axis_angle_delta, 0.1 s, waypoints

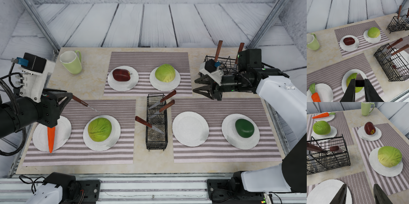R 350 -167 191, 26 83 -50, 96 -29 2, 40. L 219 229 344, 72 -34 -61, -39 -92 5, 16. Camera 1 4 712, 47 -1 -88, -1 -100 0

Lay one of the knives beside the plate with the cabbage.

right position: -1.8 2.3 1.1; rotation: 0.22 0.15 0.96 10.7; gripper: 4.1
left position: 2.2 2.3 -1.0; rotation: -0.06 -0.99 0.08 7.5; gripper: 1.0
